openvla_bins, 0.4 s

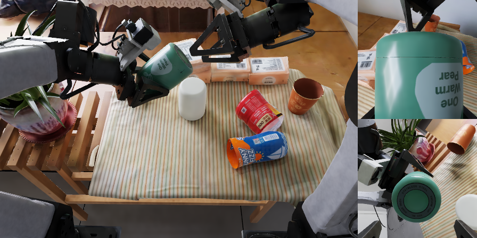R 48 -133 506, -89 31 34, 33 -7 94, 92. L -45 -87 545, 85 7 52, 30 76 -58, 78. Camera 562, -2 -59 -81

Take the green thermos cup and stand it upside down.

104 136 135 130 133 126 254 128 128 128 128 128 128 201
